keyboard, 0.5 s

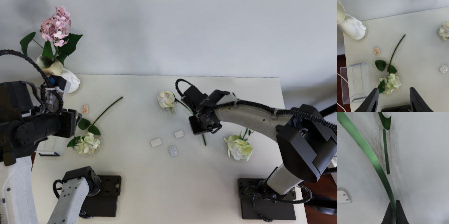R 136 766 216, 1 100 -1, 97 0 26, 4. L -274 545 192, 9 86 51, 98 0 -17, 45. Camera 786, 1 94 35, 100 -1 0

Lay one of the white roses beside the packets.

R> x4
